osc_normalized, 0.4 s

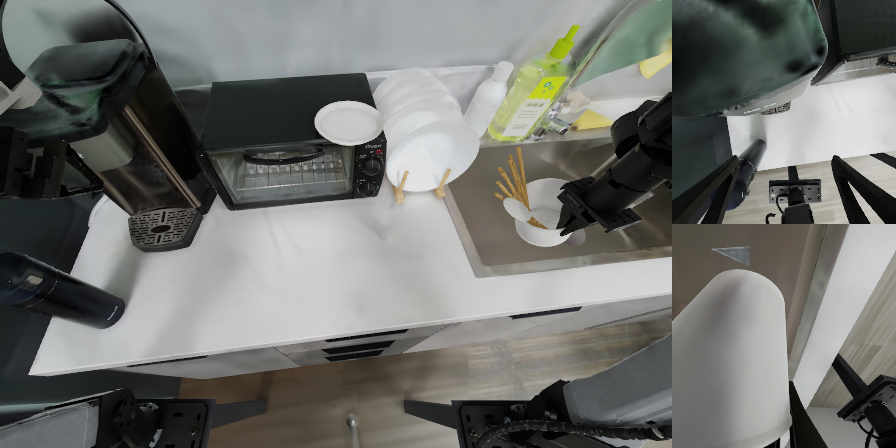R 323 -445 292, -4 1 -100, -95 -31 4, 8. L 275 349 483, 43 -2 -90, -2 -100 1, 93. Camera 54 -5 744, 53 0 -85, 0 -100 0

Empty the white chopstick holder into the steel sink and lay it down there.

[0.341, -0.310, -0.390, -0.315, -0.052, -0.042, 1.00, 0.000, 0.000, 0.000, 0.000, 0.000, 0.000, -1.00]
